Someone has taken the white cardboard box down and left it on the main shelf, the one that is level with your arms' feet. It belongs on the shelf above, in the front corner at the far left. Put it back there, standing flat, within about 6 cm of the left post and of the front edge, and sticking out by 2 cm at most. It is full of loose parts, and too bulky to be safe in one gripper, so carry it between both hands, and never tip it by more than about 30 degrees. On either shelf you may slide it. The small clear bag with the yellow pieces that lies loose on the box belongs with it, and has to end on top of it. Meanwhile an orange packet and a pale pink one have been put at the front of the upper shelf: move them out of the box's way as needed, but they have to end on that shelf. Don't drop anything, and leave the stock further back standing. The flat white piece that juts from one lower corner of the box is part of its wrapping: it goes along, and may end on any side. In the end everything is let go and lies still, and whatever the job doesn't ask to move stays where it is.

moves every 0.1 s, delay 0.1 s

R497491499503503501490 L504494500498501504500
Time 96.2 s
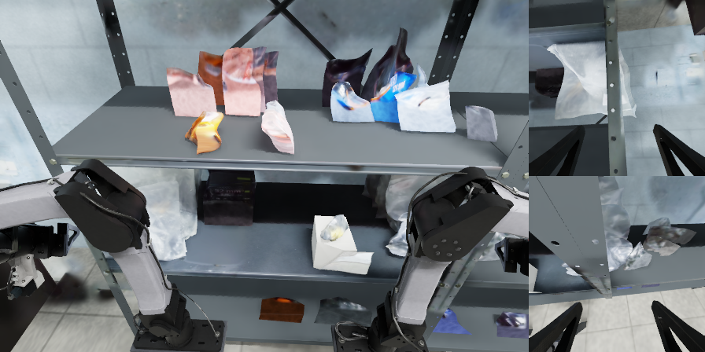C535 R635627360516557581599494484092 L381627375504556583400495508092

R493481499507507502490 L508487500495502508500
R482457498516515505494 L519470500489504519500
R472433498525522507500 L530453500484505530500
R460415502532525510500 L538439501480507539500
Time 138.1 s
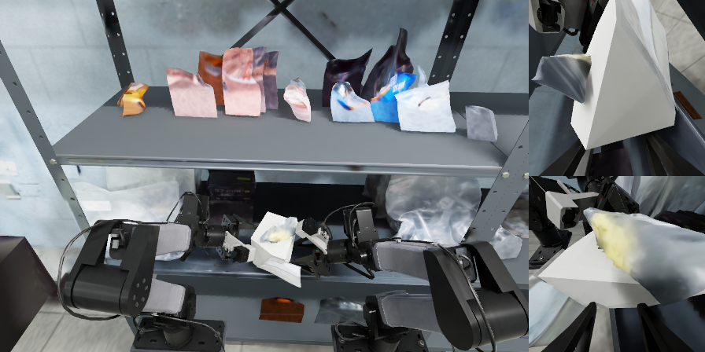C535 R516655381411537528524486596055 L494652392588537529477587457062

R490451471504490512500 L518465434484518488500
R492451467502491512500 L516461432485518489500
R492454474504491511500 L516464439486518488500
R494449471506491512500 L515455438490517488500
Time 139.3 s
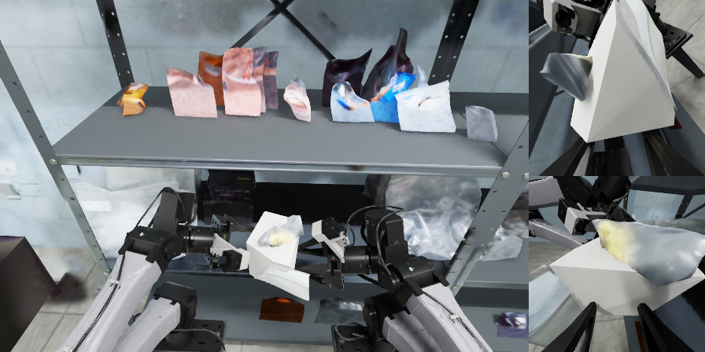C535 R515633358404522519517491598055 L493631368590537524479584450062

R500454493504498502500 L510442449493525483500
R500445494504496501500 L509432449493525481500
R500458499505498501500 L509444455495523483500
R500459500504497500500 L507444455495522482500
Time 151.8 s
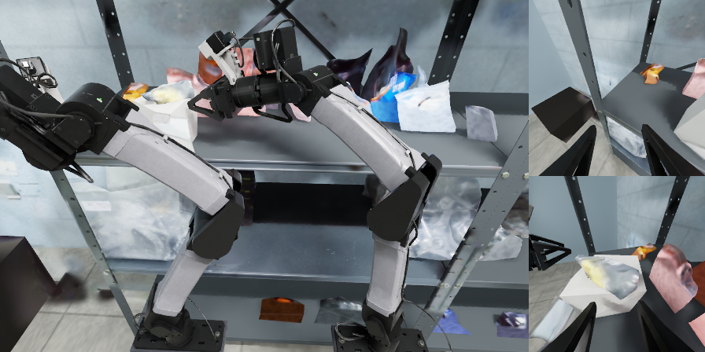C535 R464565401407527525526502596055 L407563377453526584587499549062

R487545488501482494500
R488522490503486499500
R489513494503490500500
R493508495502493501500
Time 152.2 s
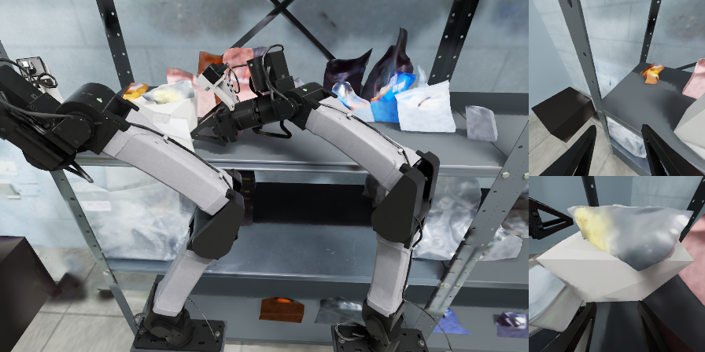C535 R461576400407533514515502599055 L407563377453526584587499549062

R496505495502495501500
R498503496502495501500
R499503496501496501500
R499504496501496500500
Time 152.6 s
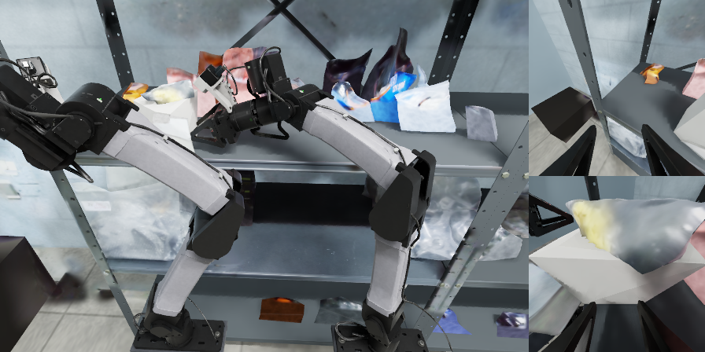C535 R460577400406533513514501599055 L407563377453526584587499549062

R499504496501496500500
R500504496500497500500
R500503498
R500501498
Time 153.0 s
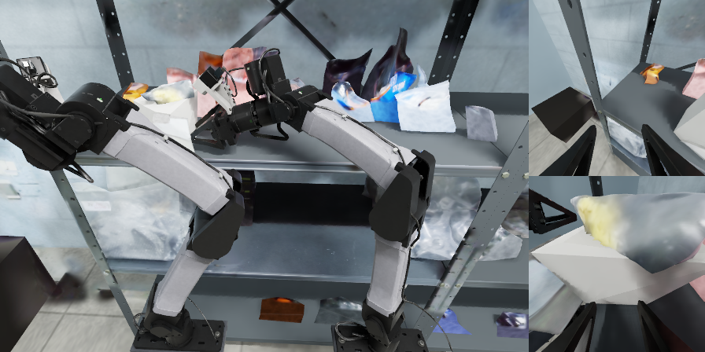C535 R460578399406533510511501599055 L407563377453526584587499549062

R501498499
R501498499
hold
hold
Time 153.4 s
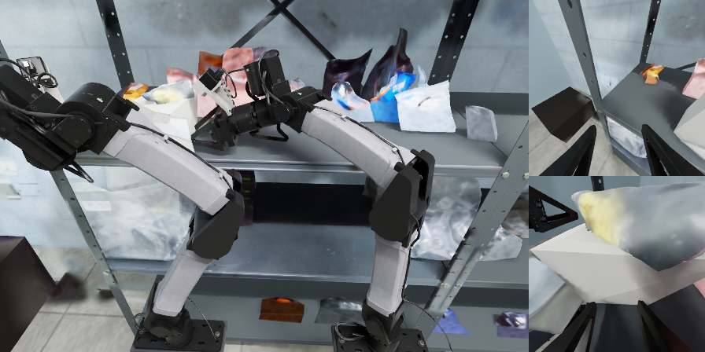C535 R459578399406533509510501599055 L407563377453526584587499549062

R493499501501503501500
R486499502501505501500
R475499505501506501500
R465501506500506501500
R454501509499505501500
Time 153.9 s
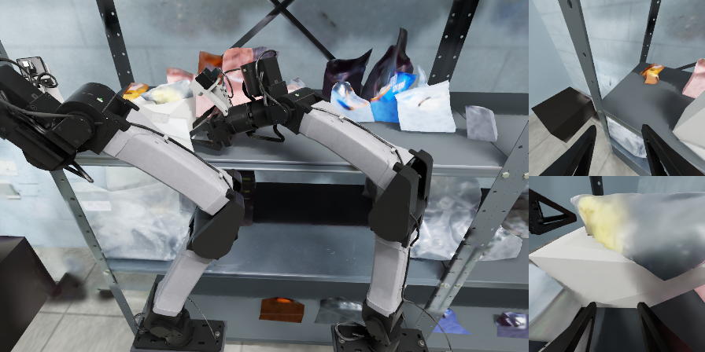C535 R455578399406532512512499599055 L407563377453526584587499549062

R449499509499505502500
R448497510499505503500
R450496510499506504500
R451494509500506506500
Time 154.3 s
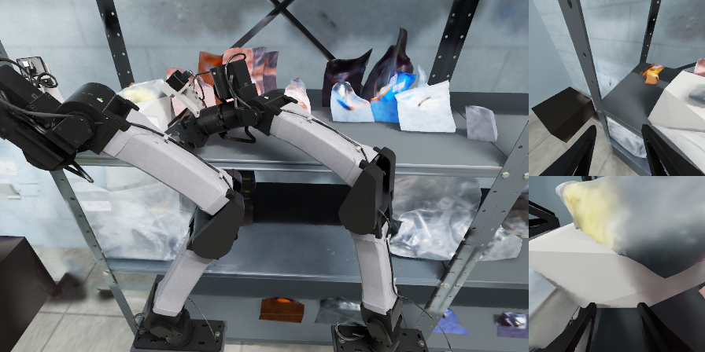C535 R441579402406531512512499599055 L407563377453526584587499549062

R451494509500506508500
R453492508500506511500
R455490508500506514500
R461488507500506515500
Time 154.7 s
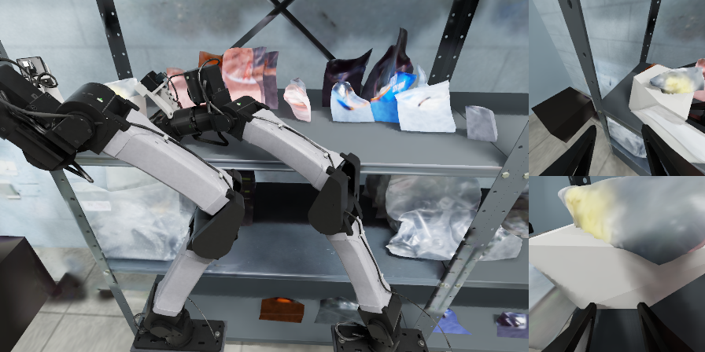C535 R427580404404525514514499599055 L407563377453526584587499549062

R465486507501505516500
R473483506501505515500
R480480505501505514500
R487483504500504511500
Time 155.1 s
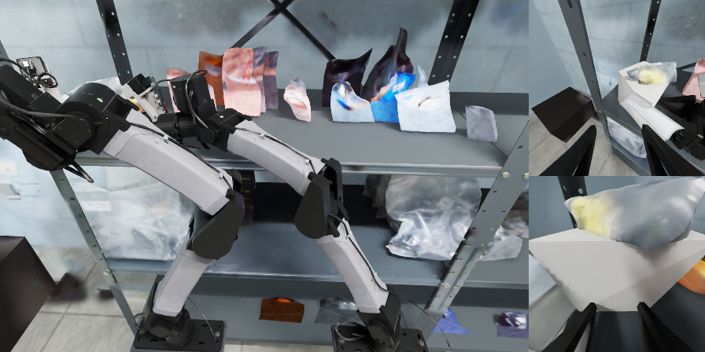C535 R417579406402513516516500599055 L407563377453526584587499549062

R492484503500504508500
R494486502500504507500
R495487502500504506500
R495488502500504505500
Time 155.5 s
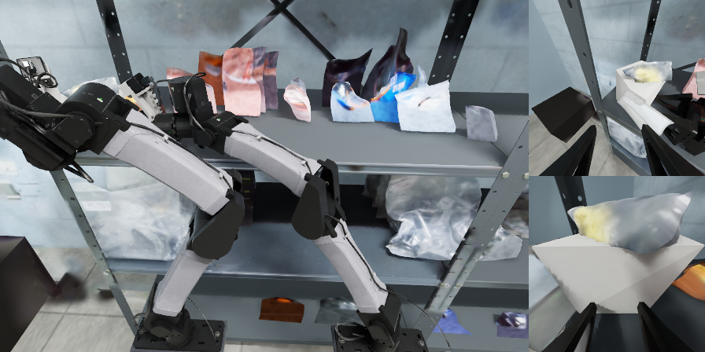C535 R416578406402510516516500599055 L407563377453526584587499549062

R495489501500503505500
R496490501500503504500
R498493501500502503500
R500495501
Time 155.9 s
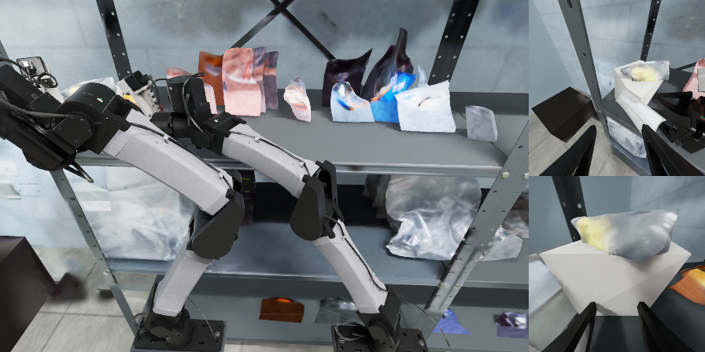C535 R415576406402508518519500598055 L407563377453526584587499549062

R500498501
hold
hold
hold
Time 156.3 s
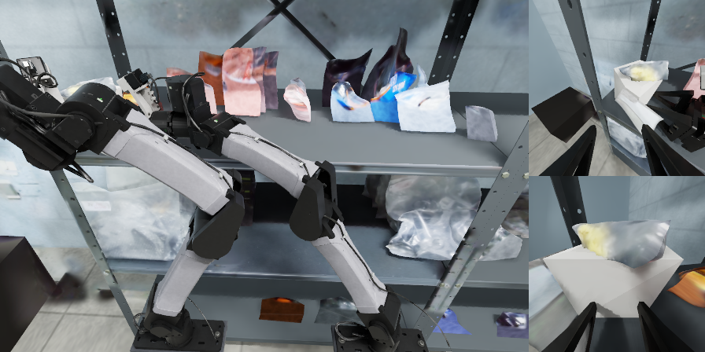C535 R415575407402506519519500598055 L407563377453526584587499549062

hold
R507500499 L498504503500503500460
R513500498500500498500 L497508507501505501460
R527497494499501497500 L493517514502511501460
R542489489499501495500 L489525521503516501477
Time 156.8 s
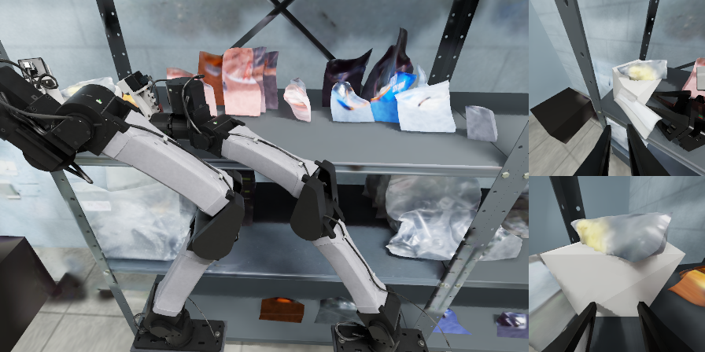C535 R414577407402506519520500598055 L407564378456526586589500546016

R554478484499503495500 L485526524504518502490
R556474481500504495500 L484524526505519503500
R548481485500504495500 L489516526504514504500
R538491490499504494500 L494510527504510504500
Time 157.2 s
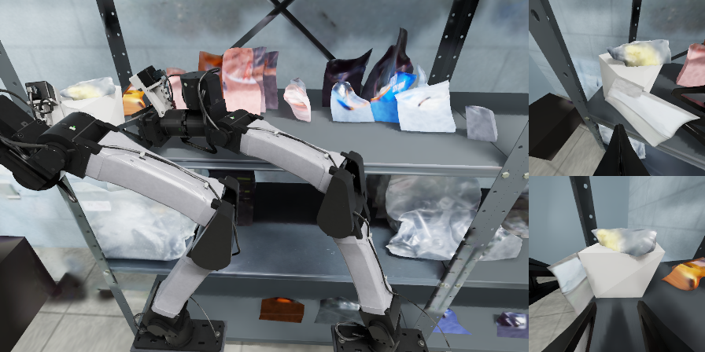C535 R427569400403507521521500598055 L404575387474525593596498527000

R524505496498503493500 L496504524503505503500
R515516500498502491500 L495501519502501501500
R512519501497501491500 L496497514502499502500
R512516500498501492500 L499497513502500501500
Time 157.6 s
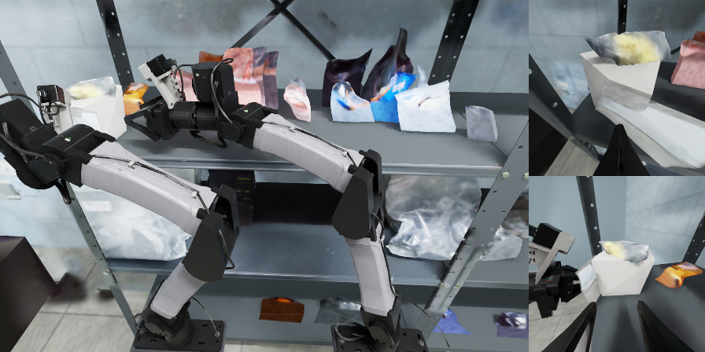C535 R431567399403507523523500597055 L405576394482523596598499519000

R511514500498501493500 L499499510
R511513499498501493500 L499500509502500499500
R511508499499500495500 L498501506
R510500499 L497502504
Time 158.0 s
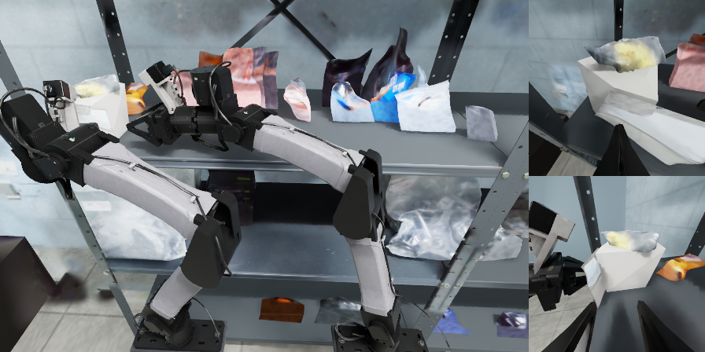C535 R431571399404513523524502597055 L406575396483521596598499517000

R508496500 L494502497500498499500
R505496501 L493502492
L491501483500496500500
R498503500 L491500476499496500500
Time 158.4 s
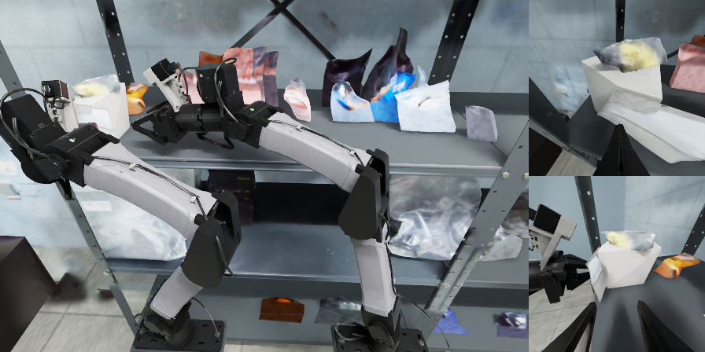C535 R434569398404512524524500597055 L405575395481521596598499520000

R498504500 L498492472498496499500
R498503500 L507486472497496498500
R498503500 L514484475497497497500
R498501500 L518488478497497494500
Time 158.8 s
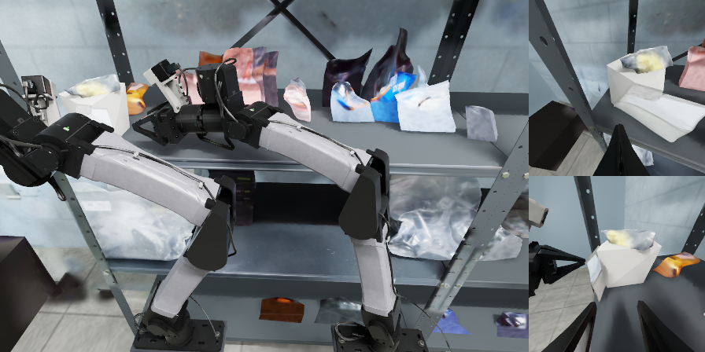C535 R434570399404513524524500597055 L402568384469522592595505531000

R498501500 L517495485498499492500
R498501500 L515502491499501491500
L512507498501502491500
L509507500502502493500
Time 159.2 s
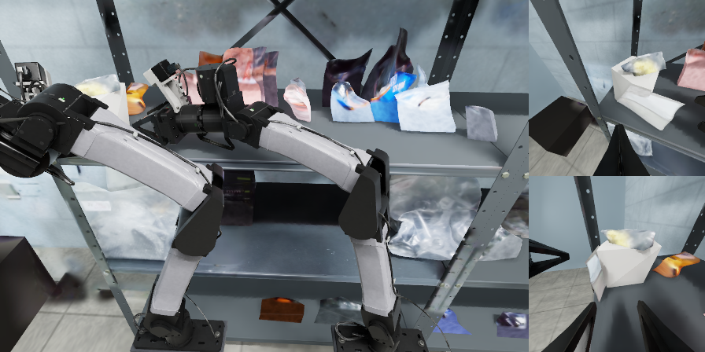C535 R434570399404513524524500597055 L405565379466526590594505534000

L506506502502502494500
L504504501502502495500
L503503501502502496500
L502503501502502496500
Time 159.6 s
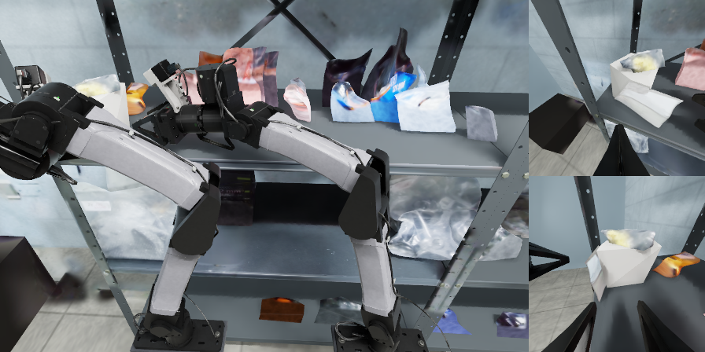C535 R434570399404513524524500597055 L406567379468527591594502533000

L502501501502501497500
hold
hold
hold
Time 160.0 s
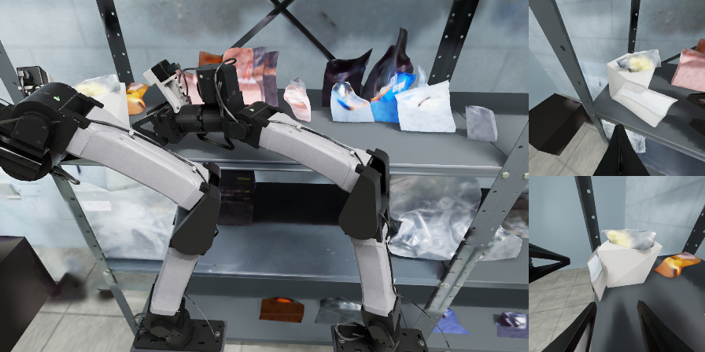C535 R434570398404513524524500597055 L407566379469527591595500532000

hold
hold
L499501500500500499540
L499501500500500499540
L500501500500500499540
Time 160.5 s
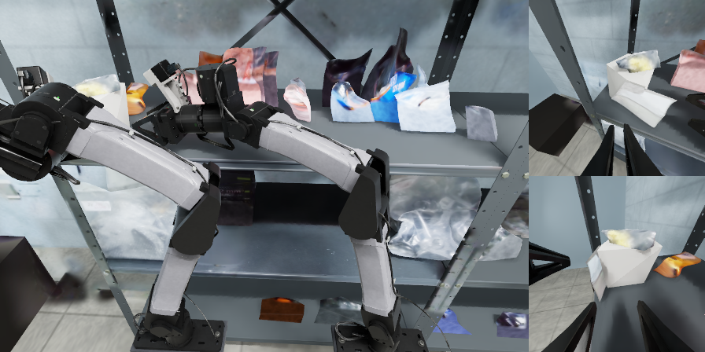C535 R434570398404513524524500597055 L407566380469527591595500532026

L500501500500500499521
L499500500500500500513
hold
hold
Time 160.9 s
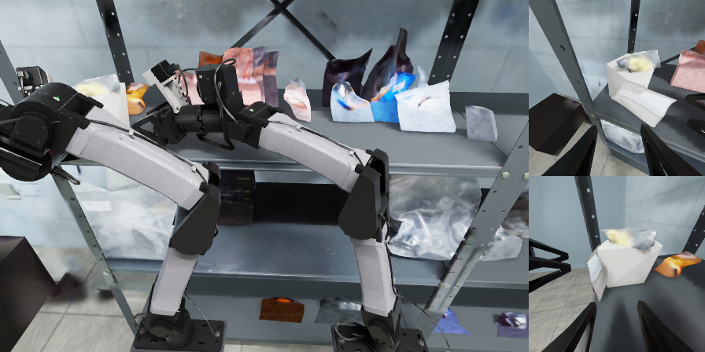C535 R433570399404513524524501597055 L407567380469527591595500532059

hold
R500498500
R500498500
R500498500
R500498500
R501498500
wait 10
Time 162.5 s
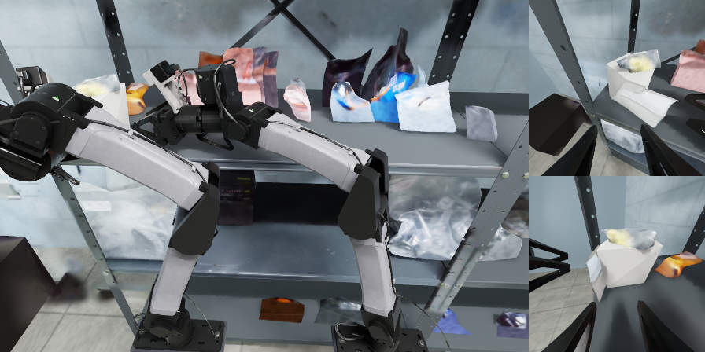C535 R433570399404513524524500597055 L407567379469527591595500532059

hold
hold
hold
hold
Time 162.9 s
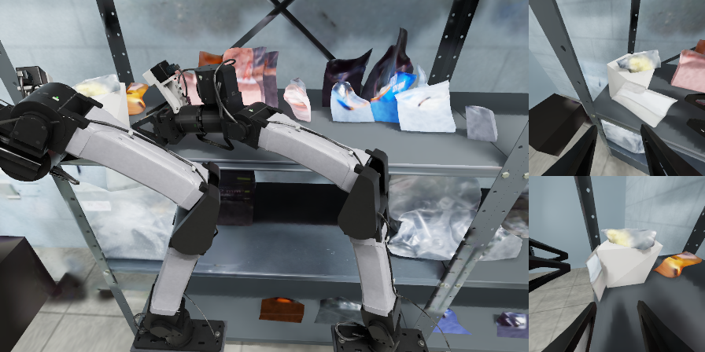C535 R433570399404513524524500597055 L407566379469527591595500532059

done
